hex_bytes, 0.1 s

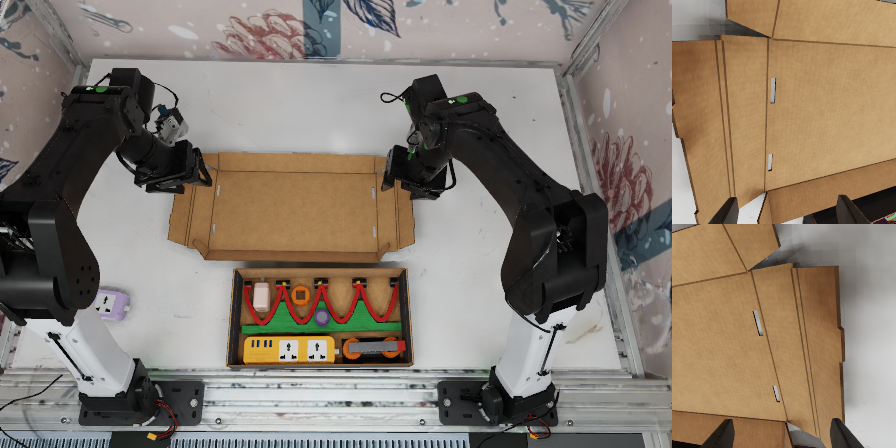R 137 760 385, -24 97 1, 95 24 -18, 56. L -245 747 386, 34 94 2, 94 -34 7, 57. Camera 847, 2 92 38, 100 -2 0

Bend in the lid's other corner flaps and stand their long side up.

89980E7EF8177F278A4918977F27F07E97ED878494
